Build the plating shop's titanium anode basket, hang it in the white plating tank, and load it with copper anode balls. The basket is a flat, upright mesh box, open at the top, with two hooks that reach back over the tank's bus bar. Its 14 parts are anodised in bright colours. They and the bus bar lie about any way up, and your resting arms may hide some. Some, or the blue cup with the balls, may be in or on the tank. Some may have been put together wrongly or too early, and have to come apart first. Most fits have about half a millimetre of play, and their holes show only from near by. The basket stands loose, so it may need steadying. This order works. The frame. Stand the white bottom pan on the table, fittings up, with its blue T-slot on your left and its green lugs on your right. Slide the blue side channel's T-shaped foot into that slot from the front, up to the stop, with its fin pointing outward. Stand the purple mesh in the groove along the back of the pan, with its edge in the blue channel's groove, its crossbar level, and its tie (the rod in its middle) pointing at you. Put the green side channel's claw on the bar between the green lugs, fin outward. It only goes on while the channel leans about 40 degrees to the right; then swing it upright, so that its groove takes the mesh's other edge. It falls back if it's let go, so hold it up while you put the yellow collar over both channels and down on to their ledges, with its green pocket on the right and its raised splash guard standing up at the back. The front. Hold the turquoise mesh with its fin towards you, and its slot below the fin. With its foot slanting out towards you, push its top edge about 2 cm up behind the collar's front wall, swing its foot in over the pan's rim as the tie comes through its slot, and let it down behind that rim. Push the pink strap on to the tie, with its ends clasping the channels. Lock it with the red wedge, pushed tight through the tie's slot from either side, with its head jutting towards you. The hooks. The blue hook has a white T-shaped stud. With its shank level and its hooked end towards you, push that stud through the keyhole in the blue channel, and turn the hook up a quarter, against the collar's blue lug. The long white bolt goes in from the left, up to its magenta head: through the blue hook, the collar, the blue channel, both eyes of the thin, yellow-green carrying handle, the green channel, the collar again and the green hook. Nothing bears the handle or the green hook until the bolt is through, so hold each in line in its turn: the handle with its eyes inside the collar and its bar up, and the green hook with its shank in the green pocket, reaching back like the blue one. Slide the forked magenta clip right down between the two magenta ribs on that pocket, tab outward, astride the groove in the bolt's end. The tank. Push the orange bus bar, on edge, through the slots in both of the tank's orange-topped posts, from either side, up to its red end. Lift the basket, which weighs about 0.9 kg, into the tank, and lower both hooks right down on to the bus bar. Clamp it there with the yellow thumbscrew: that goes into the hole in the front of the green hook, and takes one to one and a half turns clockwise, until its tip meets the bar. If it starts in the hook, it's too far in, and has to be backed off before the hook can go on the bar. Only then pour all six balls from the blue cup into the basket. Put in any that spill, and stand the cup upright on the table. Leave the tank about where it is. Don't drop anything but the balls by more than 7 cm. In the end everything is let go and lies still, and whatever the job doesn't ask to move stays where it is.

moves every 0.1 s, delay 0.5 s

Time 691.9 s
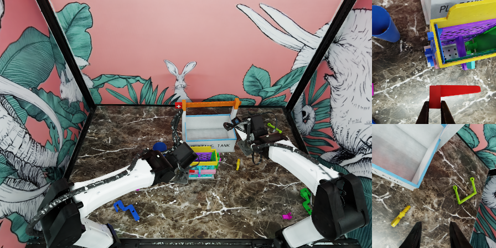C550 R569686384511577563580456540035 L495690347515588545598492483013

L493523505512489506490
L493522506512490505490
L492521506511490505490
L491520506511491505490
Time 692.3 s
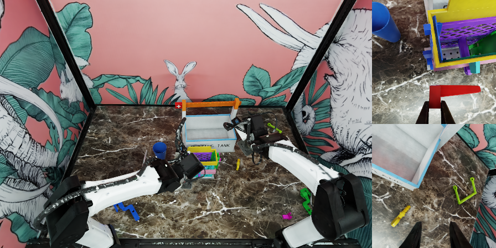C550 R569686384511577563580456540035 L497695347510584553599496489013

L492518506510491505490
L491518506510492505490
L490517508509493506490
L489518508508493506490
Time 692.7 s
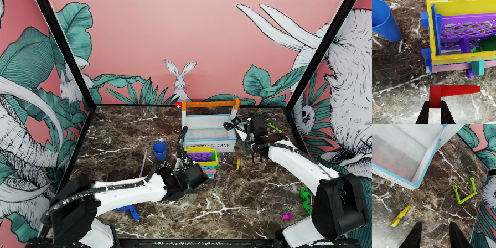C550 R569686384511577563580456540035 L498699346507580560600496494013

L488517509507494506490
L488516509507494506490
L488516510506495507490
L488516511505495507490
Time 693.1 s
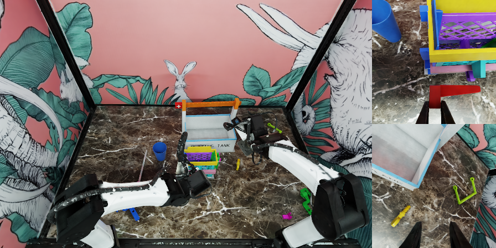C550 R569686384511577563580456540035 L500702347505576565600495497013

L488516512504496507490
L487516513504496508490
L486516512503496508490
L486515511503496508490
